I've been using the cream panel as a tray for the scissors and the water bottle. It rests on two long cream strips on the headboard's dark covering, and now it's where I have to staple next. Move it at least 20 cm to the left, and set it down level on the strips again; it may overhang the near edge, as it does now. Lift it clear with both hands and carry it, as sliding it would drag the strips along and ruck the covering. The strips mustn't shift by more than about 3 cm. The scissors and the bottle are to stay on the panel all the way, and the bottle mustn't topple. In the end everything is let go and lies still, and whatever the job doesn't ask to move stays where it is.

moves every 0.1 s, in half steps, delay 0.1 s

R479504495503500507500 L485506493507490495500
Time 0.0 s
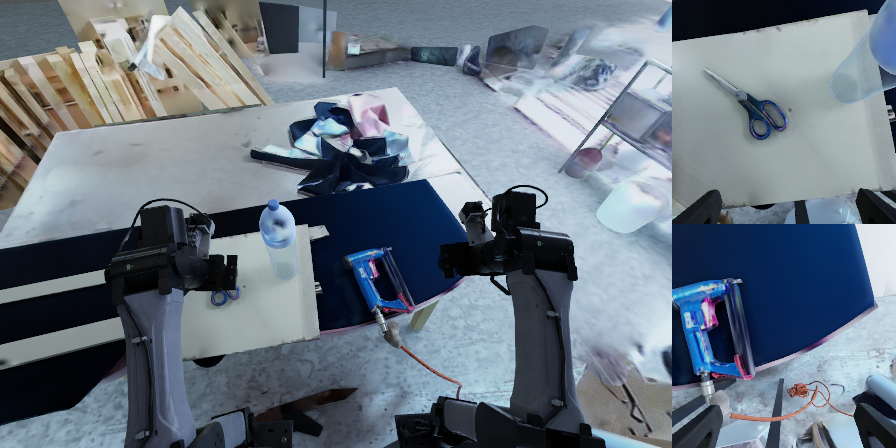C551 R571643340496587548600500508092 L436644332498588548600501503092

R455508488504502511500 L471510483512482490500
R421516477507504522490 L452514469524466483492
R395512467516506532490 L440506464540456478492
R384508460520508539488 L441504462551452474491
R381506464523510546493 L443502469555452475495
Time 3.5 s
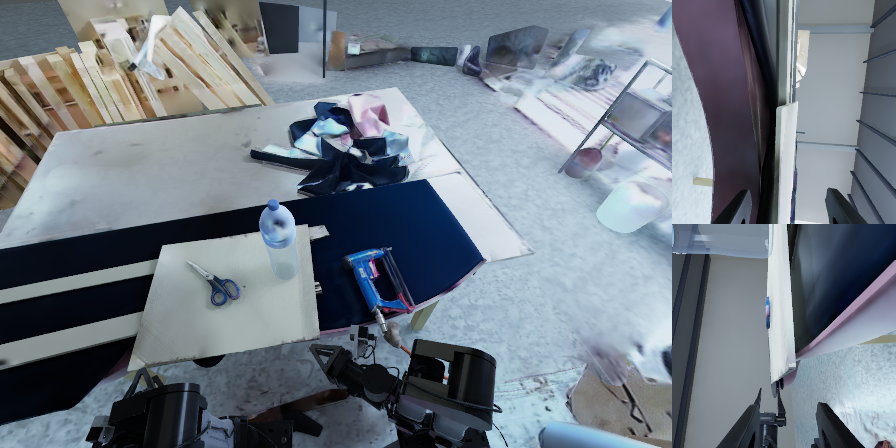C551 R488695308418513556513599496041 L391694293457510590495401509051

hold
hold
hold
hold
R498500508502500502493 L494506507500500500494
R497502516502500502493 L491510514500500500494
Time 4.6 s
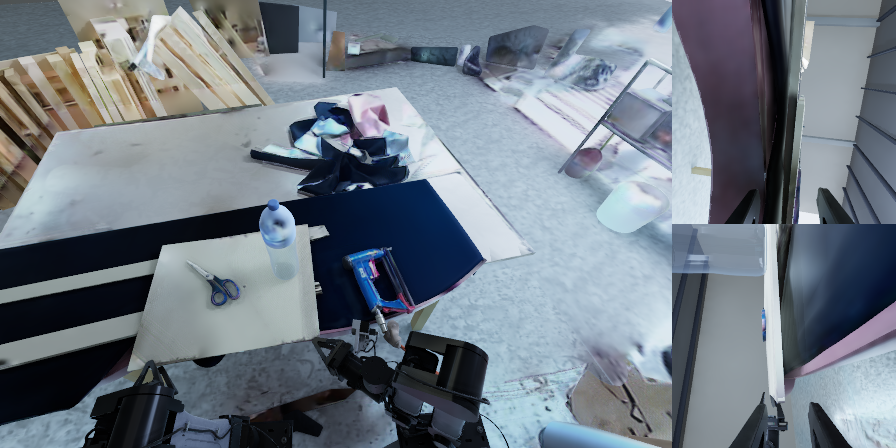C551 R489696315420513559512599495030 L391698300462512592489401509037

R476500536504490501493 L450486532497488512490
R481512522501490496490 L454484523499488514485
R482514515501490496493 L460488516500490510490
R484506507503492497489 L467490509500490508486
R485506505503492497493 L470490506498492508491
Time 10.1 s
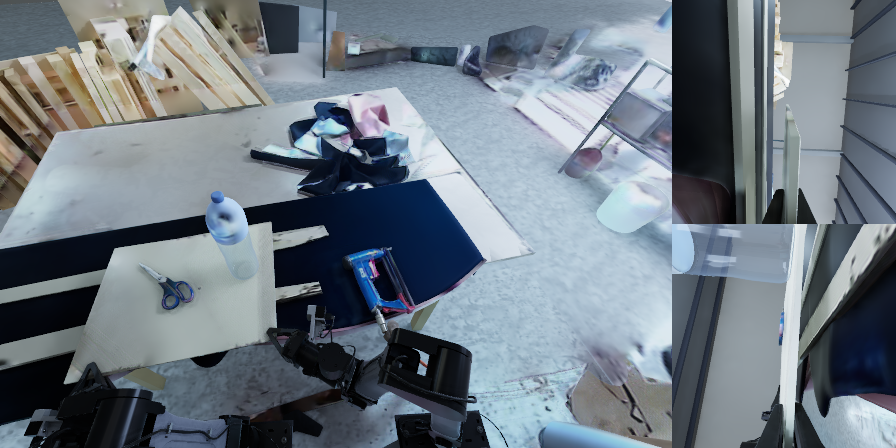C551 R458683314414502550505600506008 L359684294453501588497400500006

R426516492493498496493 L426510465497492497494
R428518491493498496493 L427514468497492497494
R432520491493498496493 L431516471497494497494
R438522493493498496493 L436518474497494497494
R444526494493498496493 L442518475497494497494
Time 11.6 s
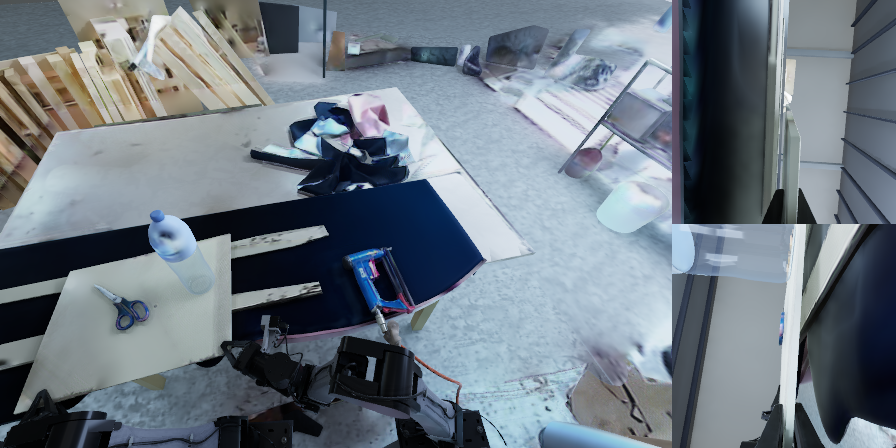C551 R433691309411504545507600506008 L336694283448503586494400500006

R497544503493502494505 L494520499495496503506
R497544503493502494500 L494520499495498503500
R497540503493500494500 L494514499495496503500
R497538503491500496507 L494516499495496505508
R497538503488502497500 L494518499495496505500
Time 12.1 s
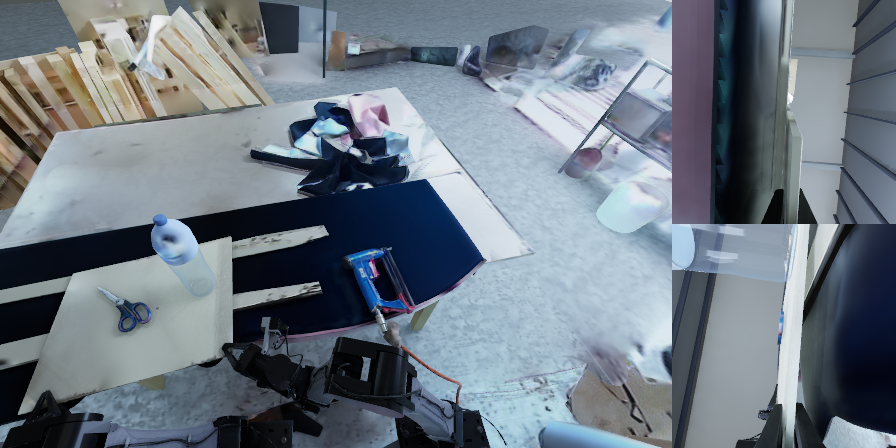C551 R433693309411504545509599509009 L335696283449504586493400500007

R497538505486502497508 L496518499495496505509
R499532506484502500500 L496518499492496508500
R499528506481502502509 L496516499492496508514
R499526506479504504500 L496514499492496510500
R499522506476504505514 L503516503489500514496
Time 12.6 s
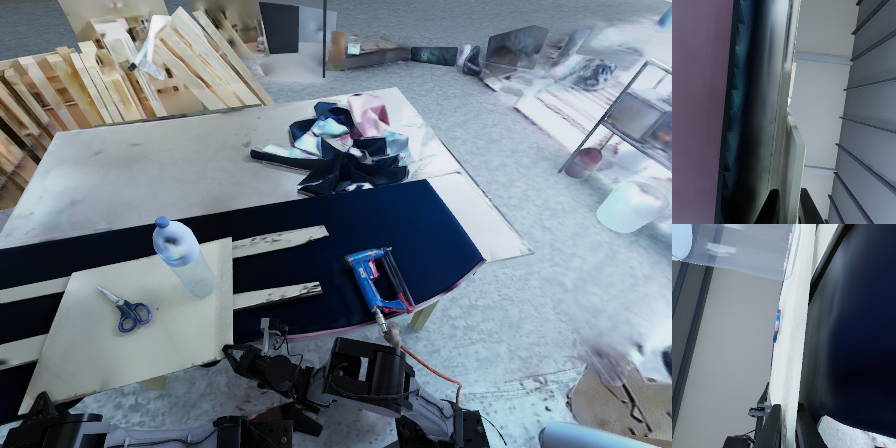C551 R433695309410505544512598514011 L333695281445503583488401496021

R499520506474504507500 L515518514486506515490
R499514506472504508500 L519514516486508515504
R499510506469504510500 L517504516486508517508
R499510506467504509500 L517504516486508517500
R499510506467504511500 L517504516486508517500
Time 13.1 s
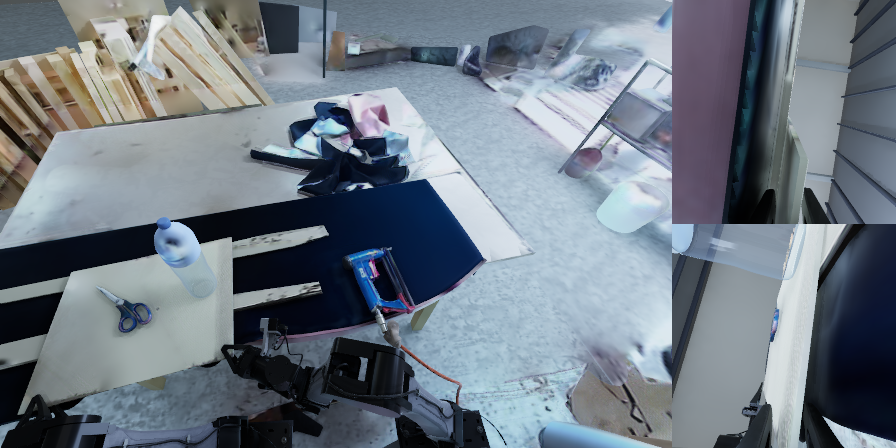C551 R433695309410505544515597518024 L332696281444503583487401495019

R499510506467504511500 L517504516486508517500
R499510506465504511500 L517504516486508517500
R499510506465504511500 L517502514486508517500
R499510506465504511500 L516502512486506515500
R499510506465504511500 L512498509489506514500
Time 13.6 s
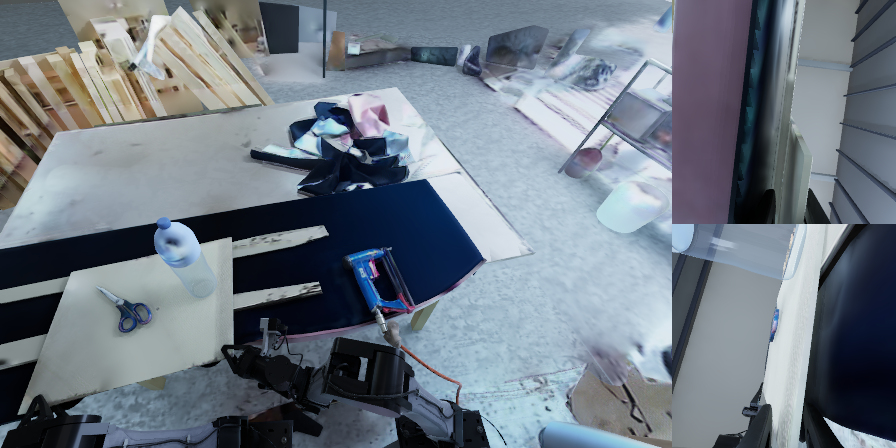C551 R433695309410506544515597518024 L333698281444504583489401498019

R499508506467504511500 L510494508491506512500
R497504505469504512500 L508494508494506509500
R497500503473502512500 L507494508496504507500
R497498503477502511500 L505494507499504504500
R498496502481502510500 L503494505
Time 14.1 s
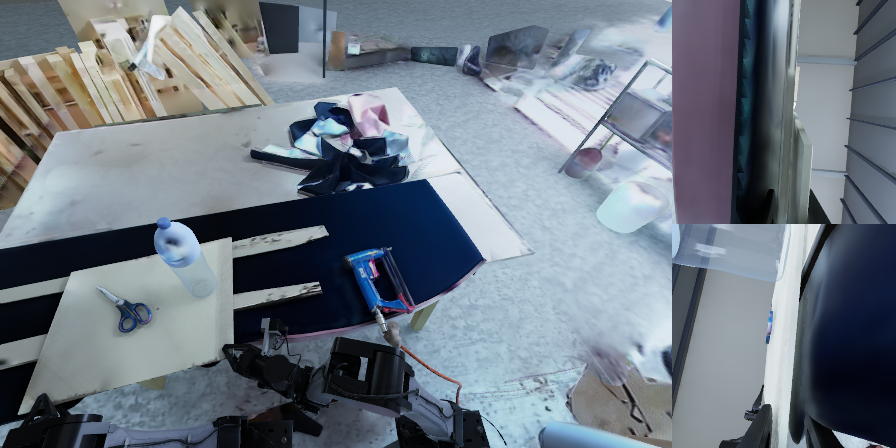C551 R433697309411508545514598510024 L334698282445505584494400502019

R498496500486500509500 L502494502
R498496498488500508500 L498494498
R500498498493500505500 L498494498
L497494497
L497494497
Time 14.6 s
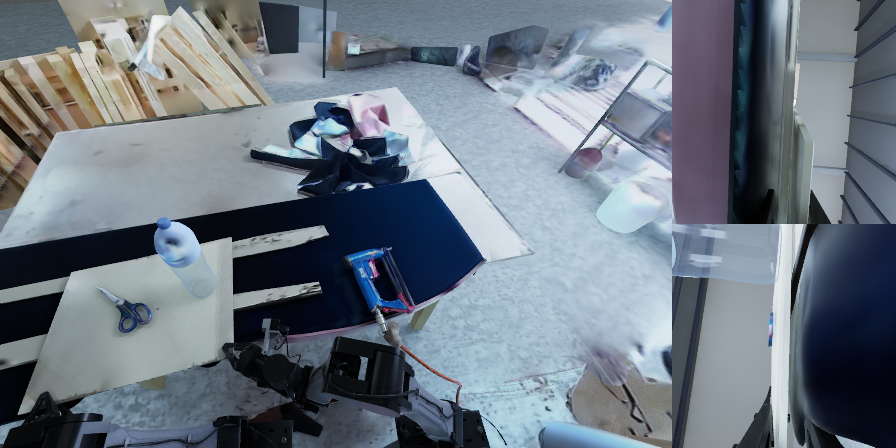C551 R433697310411508545511599503024 L335698282446505584494400502019

L497494497
L497494497
L498496498
L498496498
L498496498
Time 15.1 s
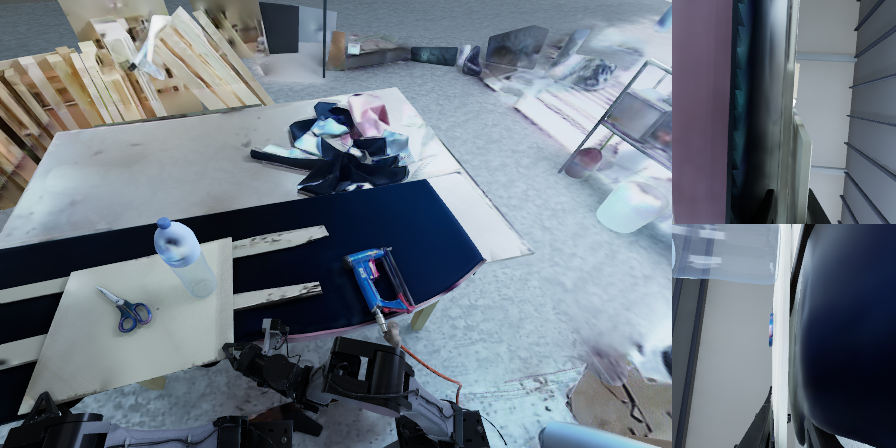C551 R433697310411508545511599503024 L335697282446505584494400502019

R500492498 L499490496
R503488497 L499486494
R517488489 L508486481
R530486484 L516492473
R551486472 L531500453500500498508
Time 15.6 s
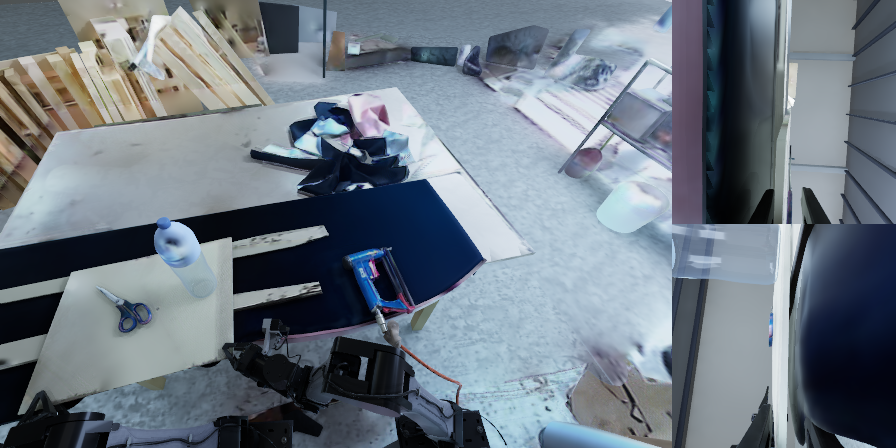C551 R434697309411510545512599502024 L335695282447504584496400502019

R560480470 L538502441500500498508
R547476473503500507500 L531502453500500498505
R539470472502500509512 L528498463498502500509
R535466473502500509512 L526496473498504502508
R537462473502500509507 L527496469
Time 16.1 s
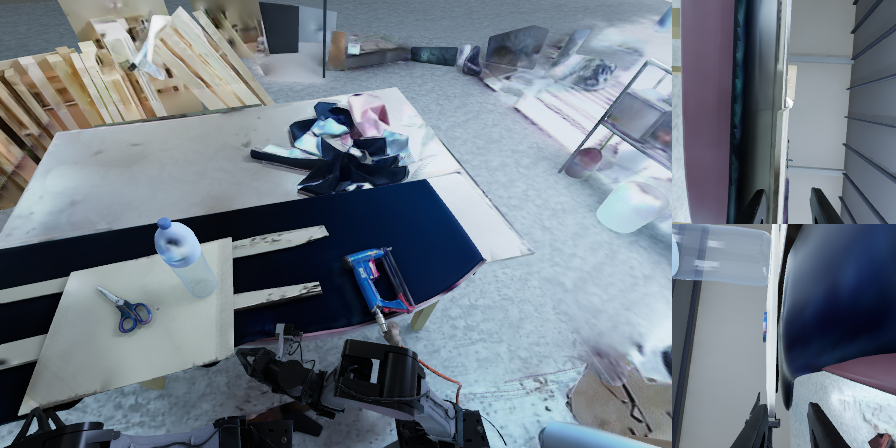C551 R444698306412512546515599502035 L340693273446503584496400502035

R525462479502500509500 L522506472
R523452480502500509510 L522498476501502494511
R525444481503500507510 L521486478502502492510
R522452482503498507506 L516488483502502492505
R516472485 L511498486502500492500
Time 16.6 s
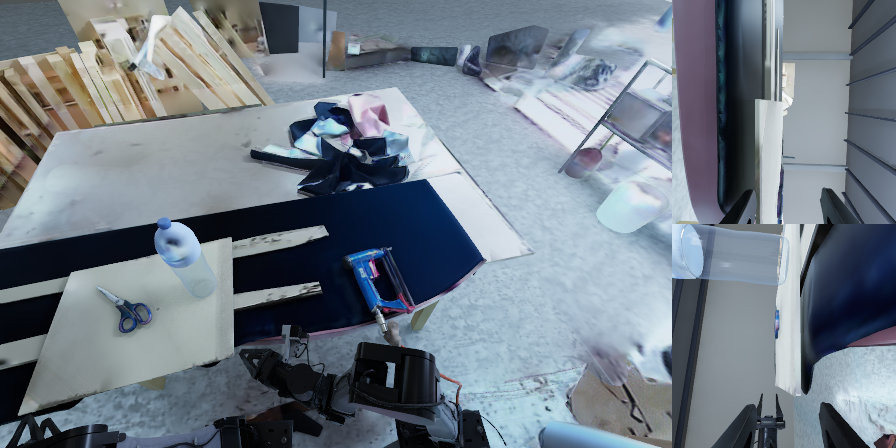C551 R447688304411506546509600503045 L343687269446502584500400503045

R511502488 L508518493502500490500
R509514488499498494500 L507526495503500488500
R509512488 L506524493503500488500
R506506489 L506524493502500490500
R504502493 L505520495502498492500
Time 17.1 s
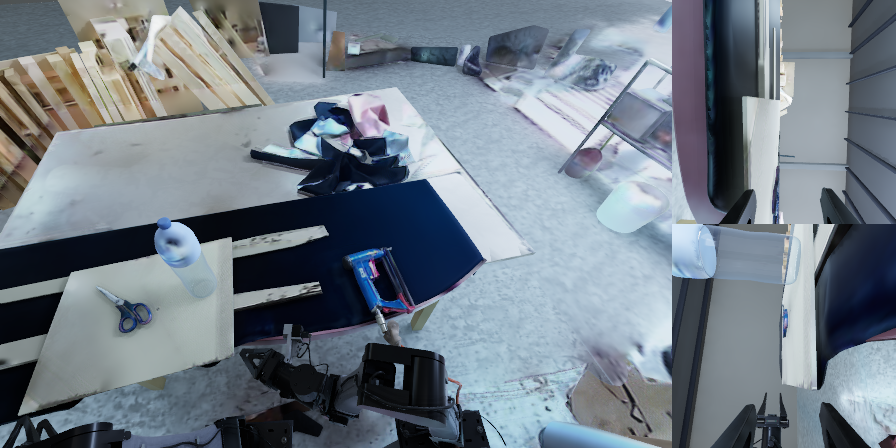C551 R449689303411507545510599503045 L343687269447503585498400502045

R500496498 L503516497501498494500
R500496500 L500512498
L498506498
L498504498
hold
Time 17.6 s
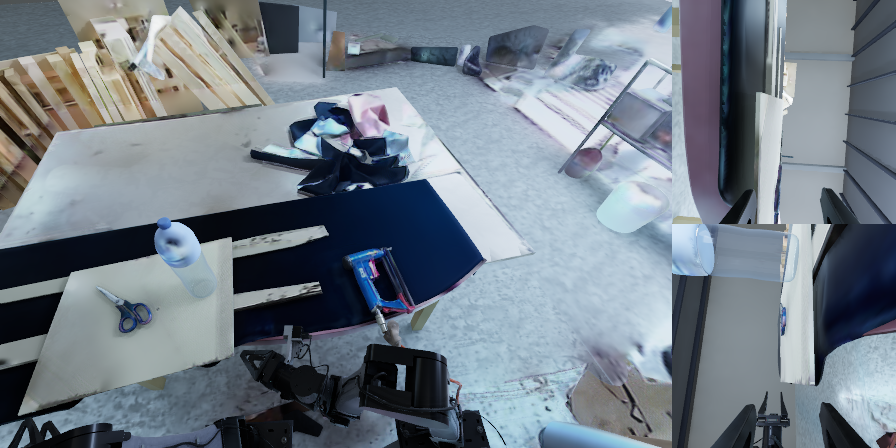C551 R449689302411508545510599503045 L344689268446504584495400502045

hold
hold
hold
hold
hold
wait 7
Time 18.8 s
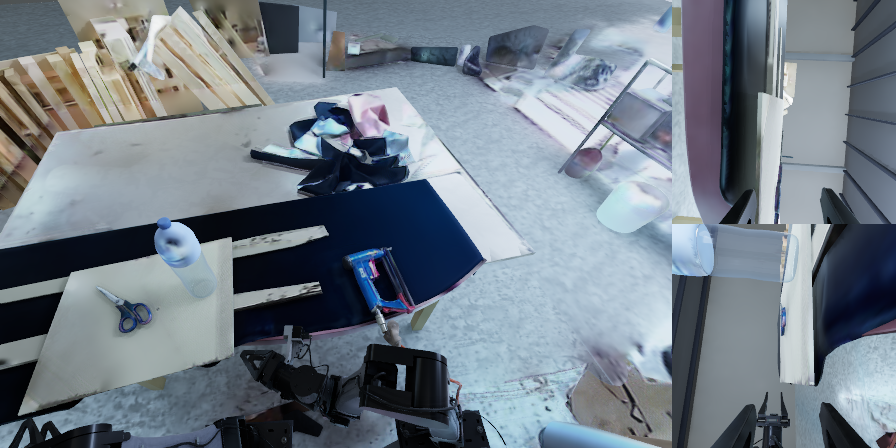C551 R449689302411508545510599503045 L344689268446504584495400502045

done
